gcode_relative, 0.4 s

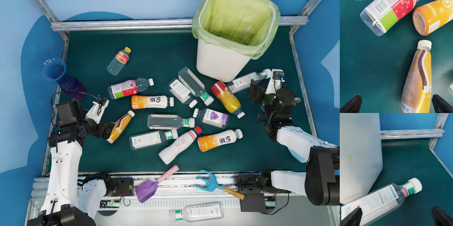R 391 -333 120, 92 -11 -38, -10 -99 3, 90. L 253 322 107, 47 -16 -87, -44 -90 -7, 90. Camera 24 55 878, 31 0 -95, -2 -100 -1

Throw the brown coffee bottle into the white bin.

T2 G91 G1 X-21.4 Y-1.0 Z2.1 A1.1 B4.7 C-5.3 S90.0
